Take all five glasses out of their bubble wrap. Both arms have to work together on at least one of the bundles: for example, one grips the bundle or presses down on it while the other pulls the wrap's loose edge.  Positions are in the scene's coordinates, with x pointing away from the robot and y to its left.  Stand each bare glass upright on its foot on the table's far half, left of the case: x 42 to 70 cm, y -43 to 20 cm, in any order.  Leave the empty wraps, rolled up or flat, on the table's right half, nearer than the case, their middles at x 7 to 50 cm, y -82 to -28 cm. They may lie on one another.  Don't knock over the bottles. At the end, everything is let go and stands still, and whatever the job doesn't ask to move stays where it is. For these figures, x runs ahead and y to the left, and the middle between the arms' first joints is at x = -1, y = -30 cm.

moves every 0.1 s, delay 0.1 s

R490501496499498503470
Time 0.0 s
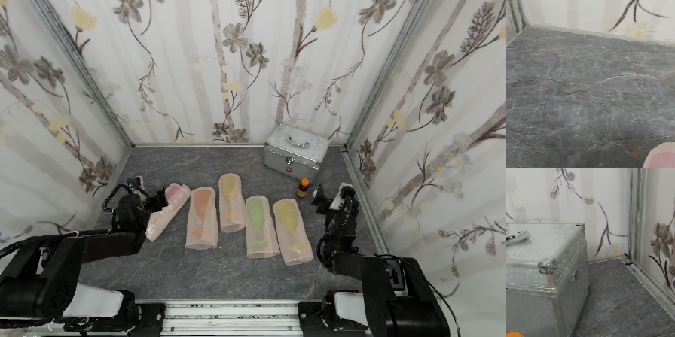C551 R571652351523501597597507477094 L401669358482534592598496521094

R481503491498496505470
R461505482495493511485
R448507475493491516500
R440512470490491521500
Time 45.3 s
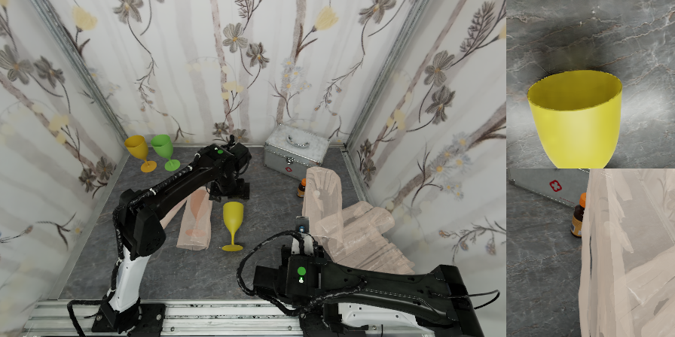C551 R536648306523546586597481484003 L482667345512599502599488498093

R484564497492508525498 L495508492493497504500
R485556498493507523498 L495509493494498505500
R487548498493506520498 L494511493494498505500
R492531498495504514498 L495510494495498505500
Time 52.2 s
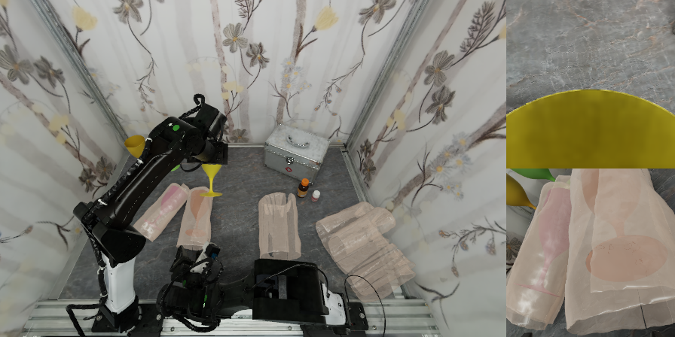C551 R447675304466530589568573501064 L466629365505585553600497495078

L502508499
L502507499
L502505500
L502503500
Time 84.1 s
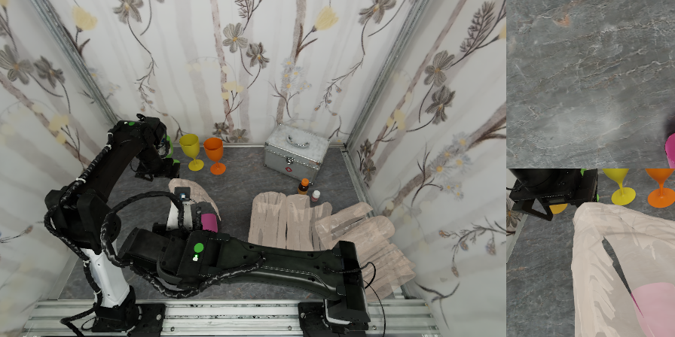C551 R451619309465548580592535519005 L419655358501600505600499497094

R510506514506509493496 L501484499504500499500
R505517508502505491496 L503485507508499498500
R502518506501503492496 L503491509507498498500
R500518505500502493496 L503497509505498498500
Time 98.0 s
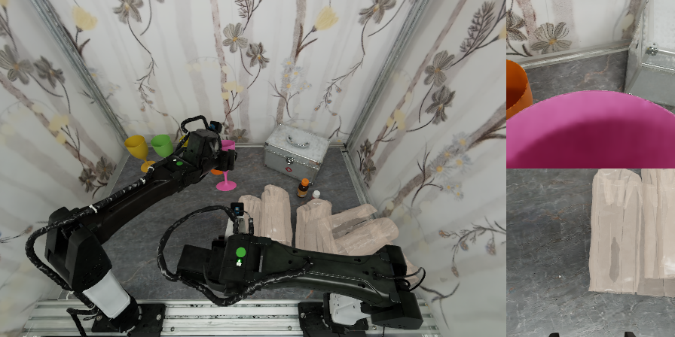C551 R488638298492577563600507503036 L476635378533552579594490467080

L529528556529512495490
L527537550526510495490
L525542545524509495490
L519540531519507495490
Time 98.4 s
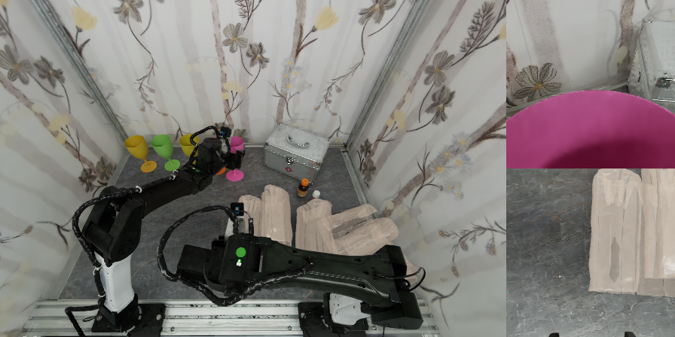C551 R488638298492577563600507503036 L482649395541534584590497457080

L514535520515505495490
L510520510513504495490
L507513505511503495490
L504512502508502496490
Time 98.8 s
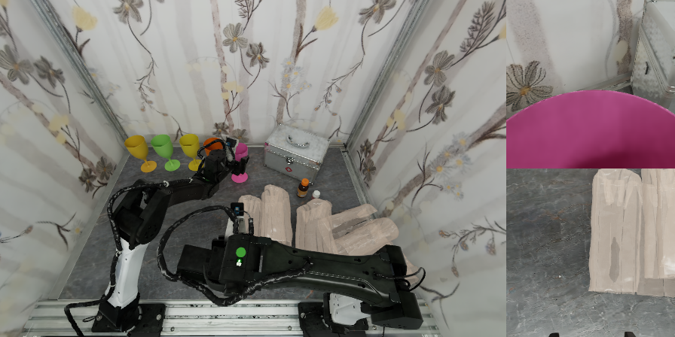C551 R488638298492577563600507503036 L485663401545527585589499454080

L503516501505502497490
L502517500503501498490
L501515499503501499490
L501513499
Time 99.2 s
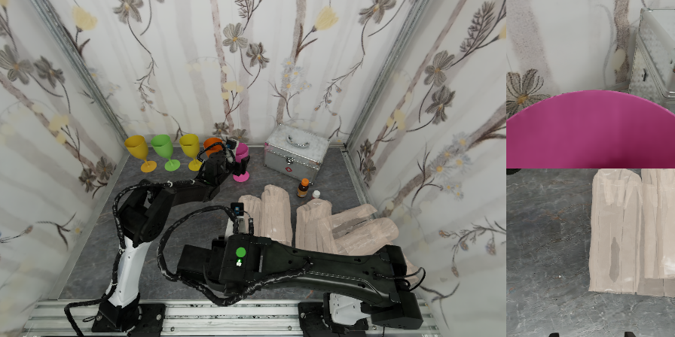C551 R488638298492577563600507503036 L486663402546521586588500453080

L501513499
L500513499501501499515
L500514498501501499515
L500514498500501500512
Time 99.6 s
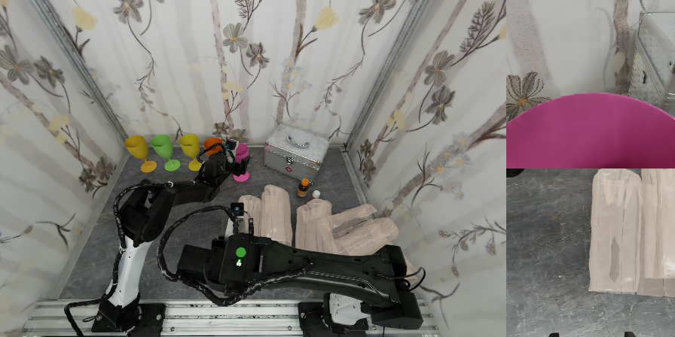C551 R488638298492577563600507503036 L486663402546519587588500453087

L499513498
L496501492
L492489485
L486470475
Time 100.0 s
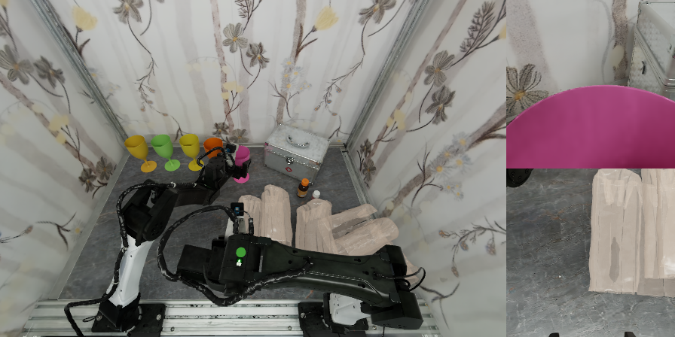C551 R488638298492577563600507503036 L486667401547519586588500452093

L483444469
L479424462505500497500
L477423458505500497500
L478445461503500498500
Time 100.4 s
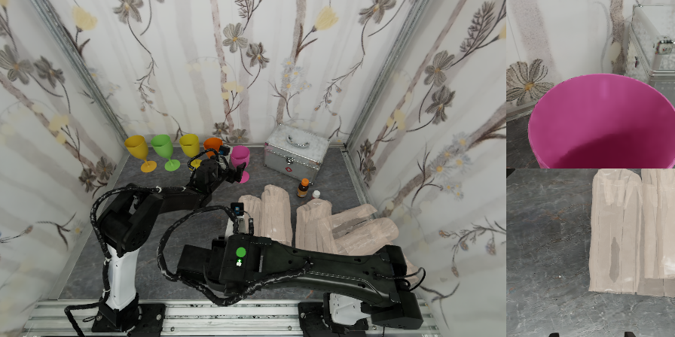C551 R488638298492577563600507503036 L480658390547520586588500452093

L481467467
L488487480
L493496488497500502500
L497496494
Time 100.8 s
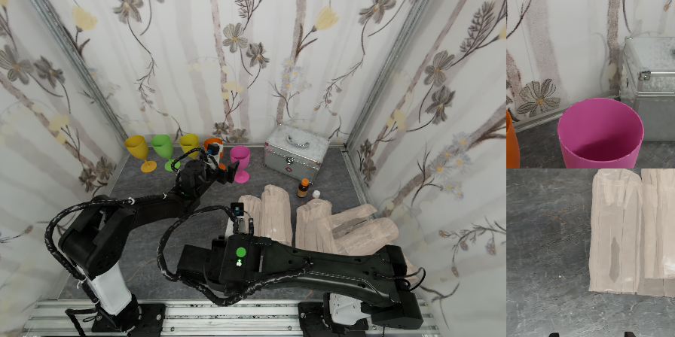C551 R488638298492577563600507503036 L475647382547517587588500452093

L497493495
L498492495
L498491496
L498491496
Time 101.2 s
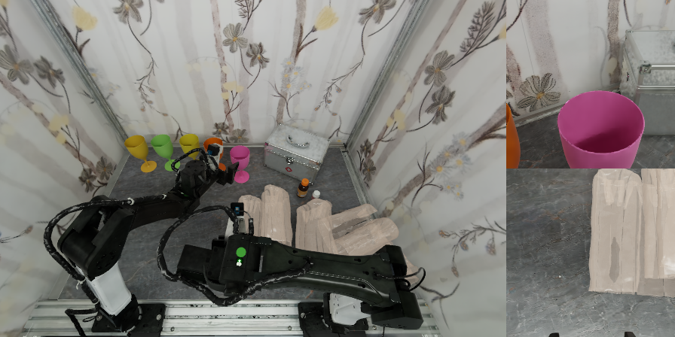C551 R488638298492577563600507503036 L475648381547519586588500452093

L498493498
L499497499
hold
L500502500
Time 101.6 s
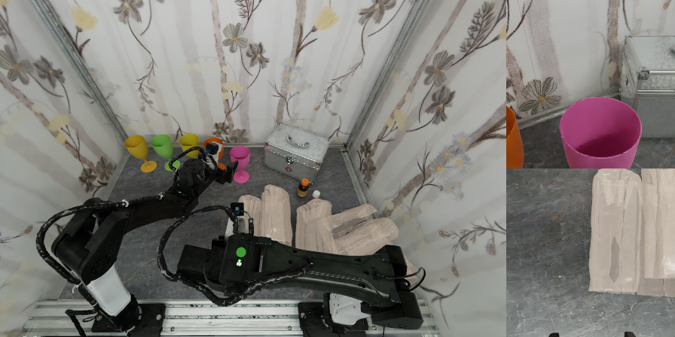C551 R488638298492577563600507503036 L474646380547519586588500452093

hold
hold
hold
hold
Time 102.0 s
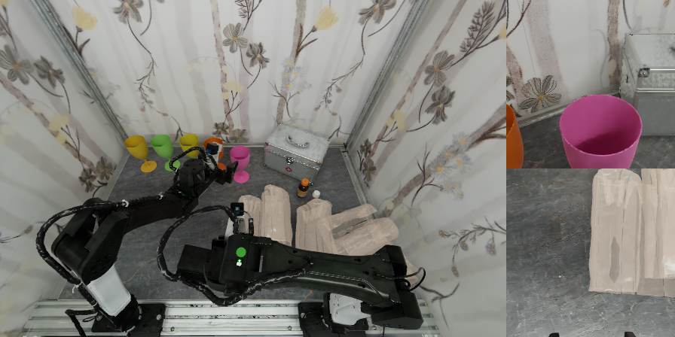C551 R488638298492577563600508503036 L474646380547519586588500452093

hold
hold
hold
hold
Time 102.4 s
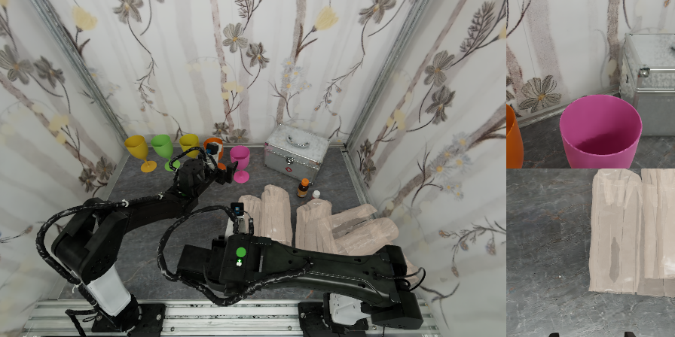C551 R488638298492577563600508503036 L474646380547519586588500452093

hold
hold
hold
hold
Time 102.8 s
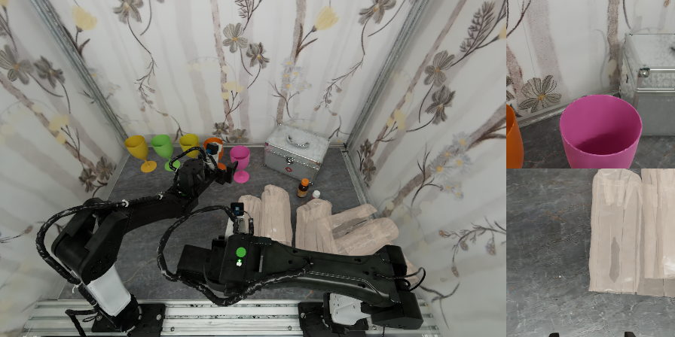C551 R488638298492577563600508503036 L474646380547519586588500452093

hold
hold
hold
hold
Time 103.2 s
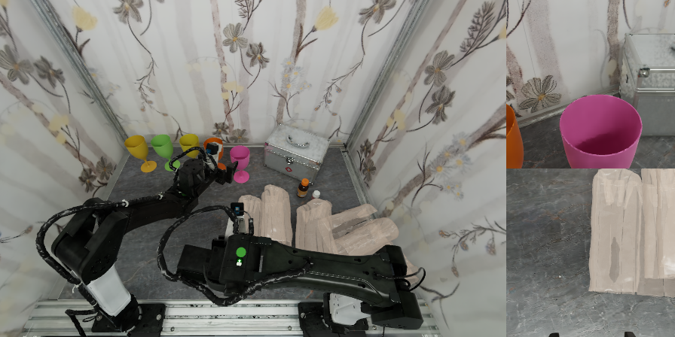C551 R488638298492577563600508503036 L474646380547519586588500452093

done
